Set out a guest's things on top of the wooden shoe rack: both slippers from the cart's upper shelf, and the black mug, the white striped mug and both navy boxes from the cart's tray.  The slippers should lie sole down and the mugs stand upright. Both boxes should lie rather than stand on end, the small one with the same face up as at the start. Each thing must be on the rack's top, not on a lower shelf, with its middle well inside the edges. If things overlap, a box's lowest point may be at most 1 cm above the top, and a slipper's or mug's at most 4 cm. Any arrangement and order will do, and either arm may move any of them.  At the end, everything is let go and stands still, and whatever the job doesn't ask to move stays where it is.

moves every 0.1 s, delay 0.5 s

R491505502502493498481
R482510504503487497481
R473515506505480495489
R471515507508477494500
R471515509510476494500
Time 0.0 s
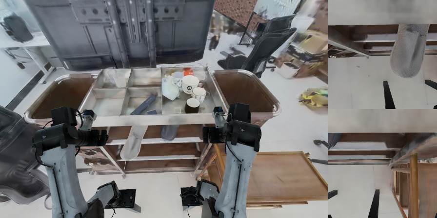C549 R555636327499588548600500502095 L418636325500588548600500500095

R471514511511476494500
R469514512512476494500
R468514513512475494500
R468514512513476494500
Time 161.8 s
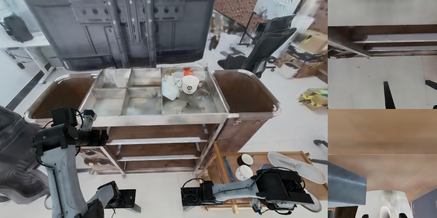C549 R621730297499579562400501498029 L418636325500588548600500500094

R502446469498499499505
R504440472498499497511
R500443478498498499510
R492451486499497502506
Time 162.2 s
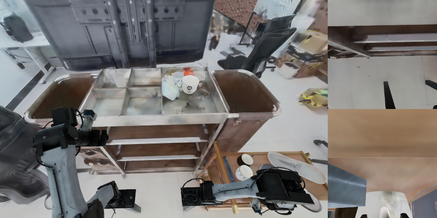C549 R620730296498579561400499498034 L418636325500588548600500500094

R490455487499497503500
R491443487499498503511
R493429485499499501511
R494442489499499501507
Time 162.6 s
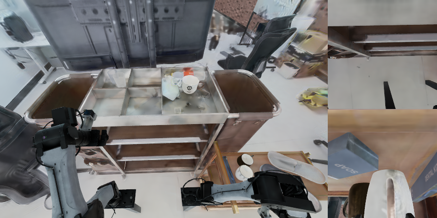C549 R623716286503580560400503501045 L418636325500588548600500500094

R491462496
R487484501500498504500
R489492501500498504500
R494493500
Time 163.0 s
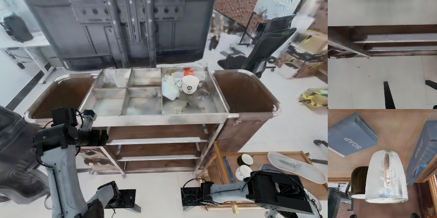C549 R623702282500580560400501499055 L418636325500588548600500500094

R496494499
R498494498
R500495498
R501495499
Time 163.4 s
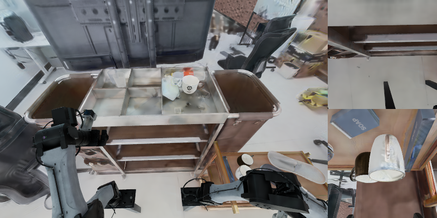C549 R622694282499580561400500498055 L418636325500588548600500500094

R502496499
R502497499
R501498499
hold
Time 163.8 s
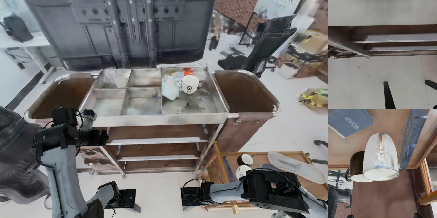C549 R621694282497580560400498497055 L418636325500588548600500500094

hold
hold
hold
hold
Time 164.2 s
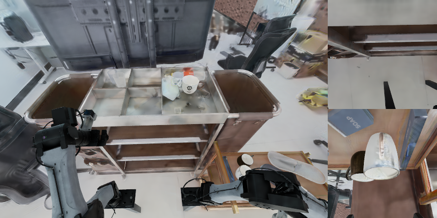C549 R621693281498580560400499497055 L418636325500588548600500500094

hold
hold
hold
hold
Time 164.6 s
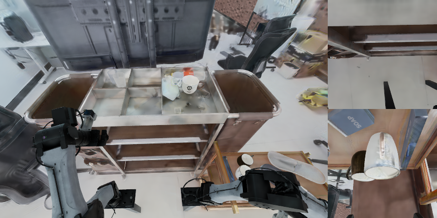C549 R621693281498580560400500497055 L418636325500588548600500500094

hold
hold
hold
hold
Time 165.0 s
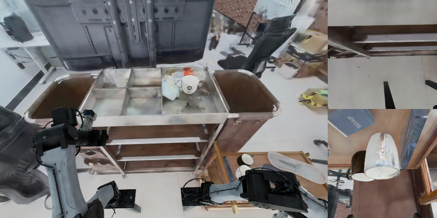C549 R621693281498580560400500497055 L418636325500588548600500500094

hold
hold
hold
hold
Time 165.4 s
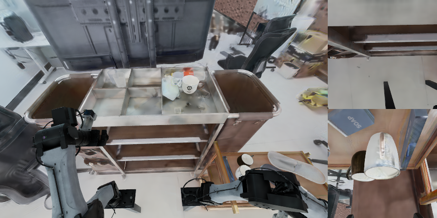C549 R621693281498580560400500497055 L418636325500588548600500500094

done
